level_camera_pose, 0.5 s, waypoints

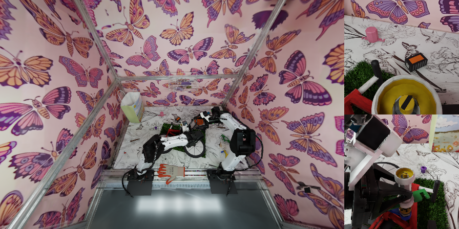R 182 649 449, -97 24 -1, -1 -1 100, 93. L 73 712 445, -28 34 90, 95 0 30, 22. Camera 883, -1 77 64, 100 2 0
R545662362403524499499499600093 L518678361472534590595500530022

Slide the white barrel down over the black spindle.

L518684361473534590596500529000
